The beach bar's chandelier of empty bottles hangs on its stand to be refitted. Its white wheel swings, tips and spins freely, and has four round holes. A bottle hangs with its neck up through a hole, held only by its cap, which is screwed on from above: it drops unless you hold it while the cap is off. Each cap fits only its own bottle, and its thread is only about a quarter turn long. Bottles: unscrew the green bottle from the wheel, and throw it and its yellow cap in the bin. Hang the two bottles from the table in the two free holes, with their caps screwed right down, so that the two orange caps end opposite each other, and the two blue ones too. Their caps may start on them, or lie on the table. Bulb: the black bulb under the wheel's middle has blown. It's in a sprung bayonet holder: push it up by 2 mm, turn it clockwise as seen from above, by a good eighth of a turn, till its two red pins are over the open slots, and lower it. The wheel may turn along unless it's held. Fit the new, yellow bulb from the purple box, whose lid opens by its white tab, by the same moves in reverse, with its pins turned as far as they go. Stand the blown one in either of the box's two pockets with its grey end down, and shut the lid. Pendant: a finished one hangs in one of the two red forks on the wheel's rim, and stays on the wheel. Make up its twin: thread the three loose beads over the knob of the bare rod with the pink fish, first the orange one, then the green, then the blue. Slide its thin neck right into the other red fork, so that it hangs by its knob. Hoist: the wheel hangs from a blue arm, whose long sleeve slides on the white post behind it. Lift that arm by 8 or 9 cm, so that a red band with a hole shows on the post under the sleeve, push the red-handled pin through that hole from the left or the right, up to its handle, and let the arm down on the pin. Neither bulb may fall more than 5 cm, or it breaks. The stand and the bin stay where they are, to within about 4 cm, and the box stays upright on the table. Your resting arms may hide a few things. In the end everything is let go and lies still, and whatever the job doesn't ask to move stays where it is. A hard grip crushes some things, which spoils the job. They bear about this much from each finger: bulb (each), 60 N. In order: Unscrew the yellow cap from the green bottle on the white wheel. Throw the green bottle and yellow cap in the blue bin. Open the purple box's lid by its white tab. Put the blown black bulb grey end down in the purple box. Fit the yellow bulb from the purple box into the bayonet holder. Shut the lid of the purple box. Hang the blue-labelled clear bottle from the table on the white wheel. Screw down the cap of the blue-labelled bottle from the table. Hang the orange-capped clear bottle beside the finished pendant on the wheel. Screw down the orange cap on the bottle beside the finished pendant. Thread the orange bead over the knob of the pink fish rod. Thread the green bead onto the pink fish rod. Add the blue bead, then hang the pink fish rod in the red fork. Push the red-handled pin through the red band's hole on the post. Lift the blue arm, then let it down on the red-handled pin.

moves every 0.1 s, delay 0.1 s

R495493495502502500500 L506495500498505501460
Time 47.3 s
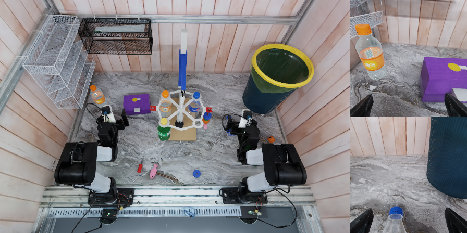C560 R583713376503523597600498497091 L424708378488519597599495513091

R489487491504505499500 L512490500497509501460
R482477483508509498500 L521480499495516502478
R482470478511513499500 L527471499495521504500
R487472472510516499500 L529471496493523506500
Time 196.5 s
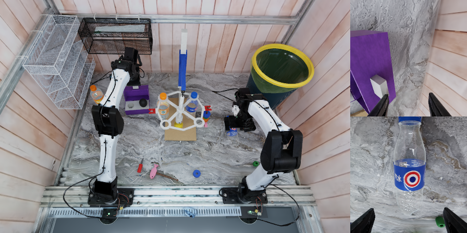C560 R576716354500600498600500503087 L444701429495585552490448585049

L499502495
L499503494497500501500
L500504494497500501500
L500504494497500501500
L500503494
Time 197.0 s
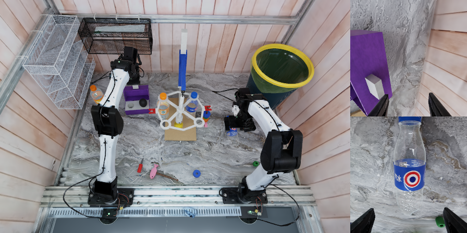C560 R576716354500600498600500503087 L444700429495585552490447584049

L500503495
L500501497
hold
hold
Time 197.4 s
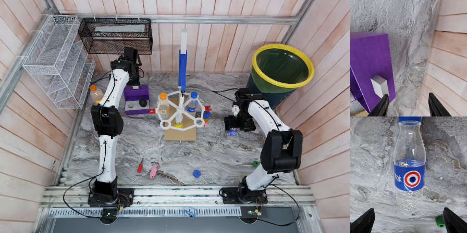C560 R576716354500600498600500503087 L443701428494586550490449586049

hold
hold
L501499502
L501499502
R500502499 L501499502501500500460
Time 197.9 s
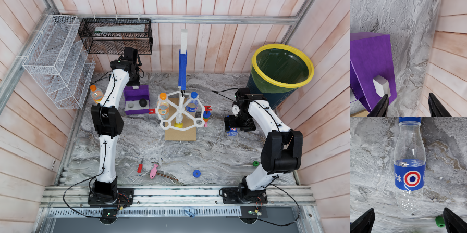C560 R576716354500600498600500503087 L443701428494586550490450586049

R500504499 L500499502501500500460
R500506499 L500499501501500500477
R500507501
R500507502 L500507500
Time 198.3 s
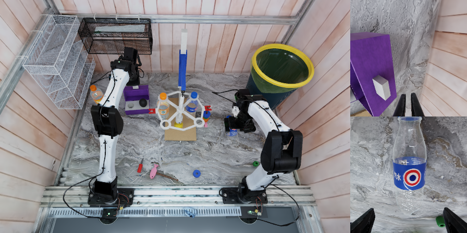C560 R576717353500600497600500503087 L443701428494586550490450586004

R500507502 L500515499
R500507502 L500522497
R500507502 L500522500
R500507502 L501516499503500500500
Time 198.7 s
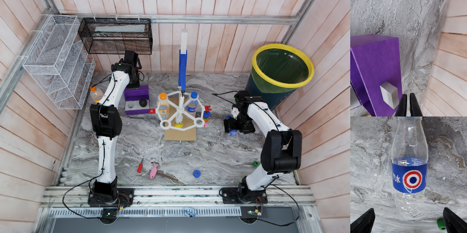C560 R576719353500600497600500503087 L443706426494587548490451587003

R501507502 L502511496504500500500
R501507502 L502501487
R501507503 L503496481
R501508503 L505494476
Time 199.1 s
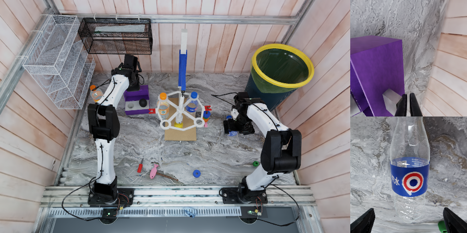C560 R576721352500600497600500503087 L442707425494585553490447584002

R501508503 L506495473
R501509503 L506498471497500499500
R501509503 L505499472
R501510503 L505501472
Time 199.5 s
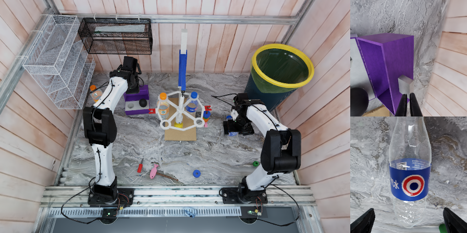C560 R576723352500600498600500503087 L443704417494585552490448585002

R501511502 L505503473
R501511502 L506505474
R501512502 L506507475
R501512502 L505510476
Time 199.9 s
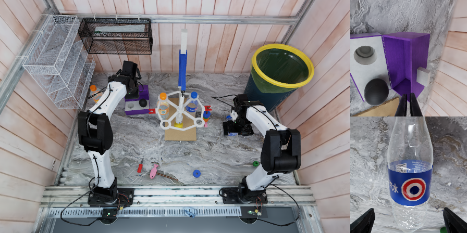C560 R576725352500600499600500503087 L444703408494586551490449585002

R501513502 L505513476
R501513502 L504515477
R501513502 L505517478
R501514502 L505520480
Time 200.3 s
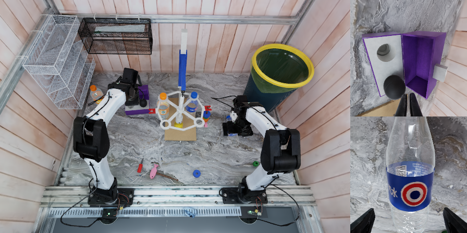C560 R576727352500600499600500503087 L445705399494586550490449586002

R501514501 L505522482
R501515501 L504524484
R501515501 L503526485
R501514502 L503527487
